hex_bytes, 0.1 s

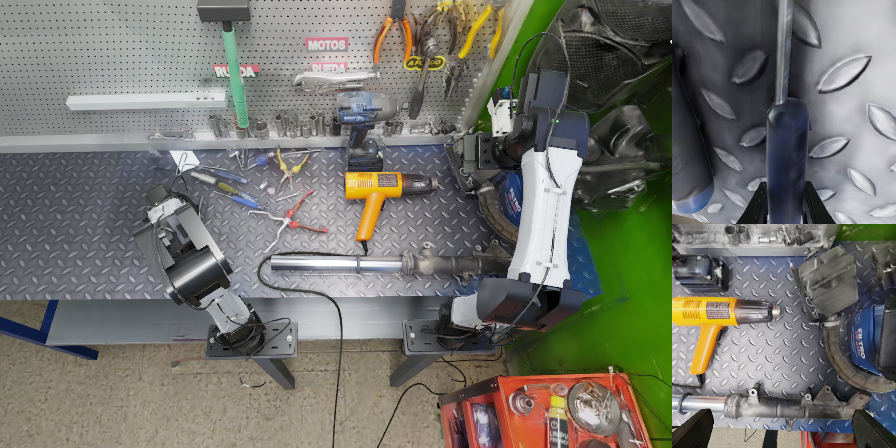R 306 628 486, -1 88 48, 100 0 3, 92. L -367 927 395, -18 98 0, 98 18 3, 23. Camera 949, 0 88 47, 100 -1 0

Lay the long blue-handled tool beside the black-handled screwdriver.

800800800800800800000800800800800800800FFF
